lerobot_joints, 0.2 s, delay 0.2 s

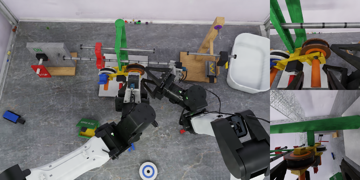R joints 21 126 52 78 -37 98, 437 -29 134, 53 85 5, -7 10 -99, 85. L joints -52 102 61 11 -45 -23, 387 14 167, 93 -3 -36, -4 -100 0, 42. Camera 142 2 817, 33 1 -94, 3 -100 0
{"right_j1.pos": 20.8, "right_j2.pos": 126.4, "right_j3.pos": 51.6, "right_j4.pos": 78.1, "right_j5.pos": -37.1, "right_j6.pos": 98.2, "right_grip.pos": 93, "left_j1.pos": -51.5, "left_j2.pos": 102.3, "left_j3.pos": 61.4, "left_j4.pos": 11.0, "left_j5.pos": -44.6, "left_j6.pos": -22.5, "left_grip.pos": 45}

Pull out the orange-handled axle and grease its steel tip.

{"right_j1.pos": 20.6, "right_j2.pos": 125.8, "right_j3.pos": 51.2, "right_j4.pos": 81.5, "right_j5.pos": -37.0, "right_j6.pos": 97.5, "right_grip.pos": 92, "left_j1.pos": -51.9, "left_j2.pos": 102.2, "left_j3.pos": 61.9, "left_j4.pos": 10.4, "left_j5.pos": -45.3, "left_j6.pos": -23.0, "left_grip.pos": 46}
